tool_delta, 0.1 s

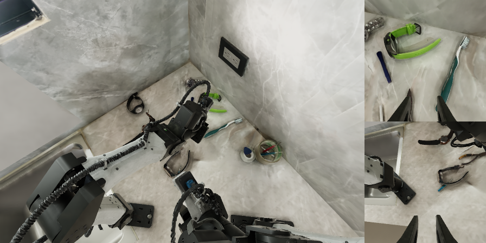R -22 495 -2, -53 74 41, 78 23 58, 23. L 32 639 270, 43 74 52, 77 0 -63, 34. Camera 717, -5 92 39, 100 6 0

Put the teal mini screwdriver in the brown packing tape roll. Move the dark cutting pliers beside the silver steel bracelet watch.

R498510563484508543506 L473472505502497499501
